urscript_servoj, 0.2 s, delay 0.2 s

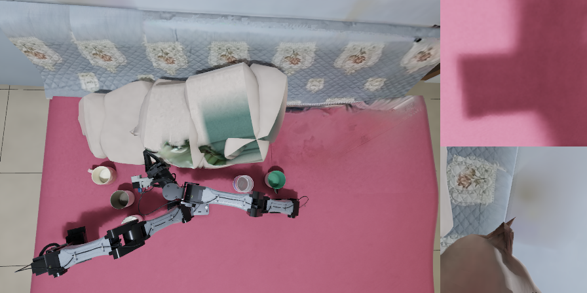R joints 81 143 139 6 46 -104, 230 390 313, 82 57 2, -15 17 97, 22. L joints 108 130 118 -75 6 5, -122 688 86, 8 8 -99, 97 22 10, 92. Camera 117 200 1220, 15 -9 -98, -1 -100 9
servoj([1.4058, 2.4966, 2.4220, 0.1069, 0.7968, -1.8206]) # right
rq_move(194) # right
servoj([1.8792, 2.2613, 2.0572, -1.3124, 0.1002, 0.0848]) # left
rq_move(1) # left

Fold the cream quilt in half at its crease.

servoj([1.3787, 2.7273, 2.5286, 0.2028, 0.8134, -1.7168]) # right
rq_move(255) # right
rq_move(0) # left
